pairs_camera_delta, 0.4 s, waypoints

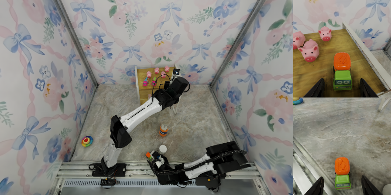R 35 386 767, -62 -19 76, 71 -53 46, 57. L 163 -88 748, 18 -51 84, 98 13 -14, 53. Camera 878, 0 -63 -78

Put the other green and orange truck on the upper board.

R: position x=-9 y=+4 z=+16 rotation rx=+0.6 ry=+0.7 rz=-2.6 grip=-1 | L: position x=-27 y=+19 z=-103 rotation rx=+4.6 ry=+5.7 rz=+1.5 grip=-1
